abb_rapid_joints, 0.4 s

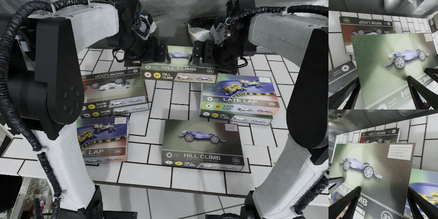R joints 6 98 79 -38 -18 10, 428 -95 156, 48 37 -80, 11 -93 -36, 94. L joints -8 105 88 -42 23 -3, 443 61 156, 41 -45 -79, -28 -89 36, 94. Camera -90 7 558, 64 3 -77, 4 -100 -1
T_ROB_R: MoveAbsJ [5.9,98.0,79.3,-38.4,-18.3,10.1], vmax, fine, tool0;
T_ROB_R: g_MoveTo 94.0;
T_ROB_L: MoveAbsJ [-8.0,105.0,87.7,-41.9,22.7,-2.8], vmax, fine, tool0;
T_ROB_L: g_MoveTo 94.0;

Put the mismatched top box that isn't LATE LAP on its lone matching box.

T_ROB_R: MoveAbsJ [5.3,80.4,64.1,-34.7,-24.0,8.4], vmax, fine, tool0;
T_ROB_L: MoveAbsJ [-14.9,88.6,71.8,-35.0,25.0,-6.6], vmax, fine, tool0;
